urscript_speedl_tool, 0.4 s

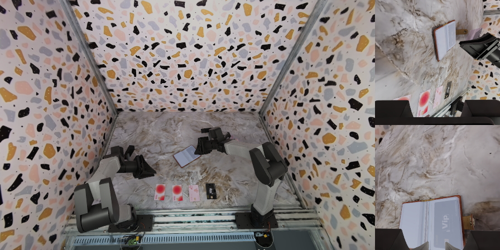R 83 837 497, -67 65 35, 72 48 49, 25. L -157 769 330, 78 56 29, 51 -83 21, 22. Camera 883, 2 75 66, 100 -3 0

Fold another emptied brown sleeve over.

speedl(in_tool([0.018, 0.056, 0.001, -0.25, -0.02, -0.29]), a=5) # right
rq_move(172) # right
speedl(in_tool([0.000, 0.000, 0.000, 0.00, 0.00, 0.00]), a=5) # left
rq_move(178) # left
